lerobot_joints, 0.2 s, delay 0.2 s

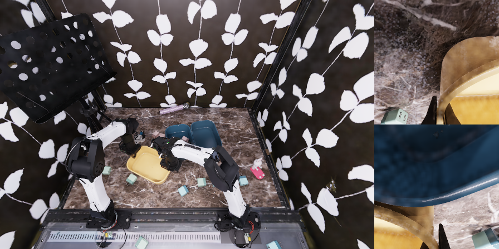R joints 53 117 91 -59 -4 74, 232 26 52, -2 10 -99, -35 -93 -9, 8. L joints -9 109 81 -69 1 16, 314 249 53, -16 1 -99, -42 -90 6, 8. Camera -125 -61 875, 64 0 -77, 0 -100 0
{"right_j1.pos": 53.1, "right_j2.pos": 117.0, "right_j3.pos": 90.9, "right_j4.pos": -59.4, "right_j5.pos": -3.5, "right_j6.pos": 73.6, "right_grip.pos": 9, "left_j1.pos": -8.9, "left_j2.pos": 108.9, "left_j3.pos": 81.2, "left_j4.pos": -69.4, "left_j5.pos": 1.0, "left_j6.pos": 16.0, "left_grip.pos": 9}

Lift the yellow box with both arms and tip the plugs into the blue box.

{"right_j1.pos": 54.3, "right_j2.pos": 115.9, "right_j3.pos": 89.1, "right_j4.pos": -59.5, "right_j5.pos": -4.4, "right_j6.pos": 81.0, "right_grip.pos": 0, "left_j1.pos": -9.8, "left_j2.pos": 111.6, "left_j3.pos": 84.7, "left_j4.pos": -72.3, "left_j5.pos": 0.7, "left_j6.pos": 21.0, "left_grip.pos": 0}
